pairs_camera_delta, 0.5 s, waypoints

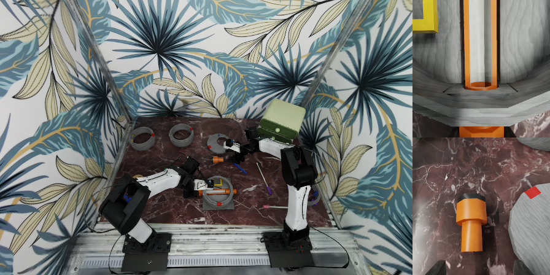R 123 103 981, -77 34 54, 8 -79 61, 59. L -49 279 873, 33 57 75, 3 79 -61, 32. Camera 890, 2 -61 -79

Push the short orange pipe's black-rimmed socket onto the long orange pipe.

R: position x=+0 y=-1 z=+0 rotation rx=+0.3 ry=-0.1 rz=+0.3 grip=-1 | L: position x=+11 y=-1 z=+3 rotation rx=-0.6 ry=+0.7 rz=+1.0 grip=-32
